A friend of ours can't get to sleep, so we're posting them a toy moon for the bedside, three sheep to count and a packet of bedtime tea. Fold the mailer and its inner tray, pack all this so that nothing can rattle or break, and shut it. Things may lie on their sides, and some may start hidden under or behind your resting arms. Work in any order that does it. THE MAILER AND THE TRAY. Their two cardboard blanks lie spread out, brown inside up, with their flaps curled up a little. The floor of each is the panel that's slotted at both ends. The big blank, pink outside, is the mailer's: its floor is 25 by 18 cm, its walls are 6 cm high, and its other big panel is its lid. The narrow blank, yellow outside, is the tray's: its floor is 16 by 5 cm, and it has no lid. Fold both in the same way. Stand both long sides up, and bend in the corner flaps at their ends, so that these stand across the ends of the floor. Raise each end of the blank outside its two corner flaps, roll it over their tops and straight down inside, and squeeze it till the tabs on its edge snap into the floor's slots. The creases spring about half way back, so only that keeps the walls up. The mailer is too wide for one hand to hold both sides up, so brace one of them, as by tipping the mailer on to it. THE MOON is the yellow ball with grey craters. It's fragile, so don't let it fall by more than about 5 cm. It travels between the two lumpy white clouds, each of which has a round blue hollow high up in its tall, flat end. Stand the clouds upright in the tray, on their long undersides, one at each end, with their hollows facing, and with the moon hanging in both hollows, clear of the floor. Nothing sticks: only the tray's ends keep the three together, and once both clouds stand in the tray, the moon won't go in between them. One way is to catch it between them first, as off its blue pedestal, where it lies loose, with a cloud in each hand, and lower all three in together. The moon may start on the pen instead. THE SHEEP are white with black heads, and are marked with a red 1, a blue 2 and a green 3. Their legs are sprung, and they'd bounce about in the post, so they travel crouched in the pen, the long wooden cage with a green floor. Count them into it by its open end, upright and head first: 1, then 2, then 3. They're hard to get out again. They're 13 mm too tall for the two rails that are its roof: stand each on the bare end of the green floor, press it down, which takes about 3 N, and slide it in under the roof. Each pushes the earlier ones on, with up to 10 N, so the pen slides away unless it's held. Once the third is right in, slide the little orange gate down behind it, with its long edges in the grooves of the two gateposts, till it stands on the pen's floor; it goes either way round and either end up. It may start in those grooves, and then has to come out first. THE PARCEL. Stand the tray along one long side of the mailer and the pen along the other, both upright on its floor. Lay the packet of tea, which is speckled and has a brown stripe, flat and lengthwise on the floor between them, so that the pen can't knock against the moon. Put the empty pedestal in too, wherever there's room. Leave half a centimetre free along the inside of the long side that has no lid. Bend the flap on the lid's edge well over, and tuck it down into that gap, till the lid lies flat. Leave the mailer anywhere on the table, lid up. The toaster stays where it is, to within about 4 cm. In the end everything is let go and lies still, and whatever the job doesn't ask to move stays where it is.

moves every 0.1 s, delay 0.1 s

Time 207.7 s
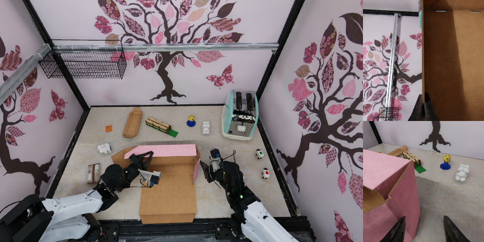C549 R525685351450534579585502553052 L469673354562504578500600494003

R470501491499489499500 L502528495491502507499
R471499497500494500500 L502528495491502507499
R474495503 L502529495491502507499
R478490508503504502500 L502529495491502507499
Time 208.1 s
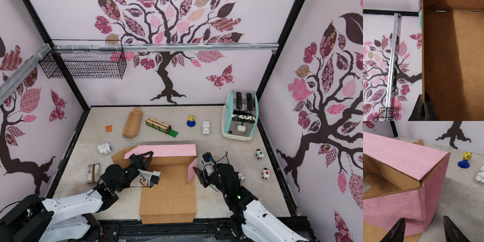C549 R517689347443540572579502562052 L469673354562504578500600494003

R486486514504513503500 L502529494485503508499
R493483518505521504500 L502528493479503508499
R499482521506527505500 L502531493478503508499
R502482523506530505500 L502532492481504508499
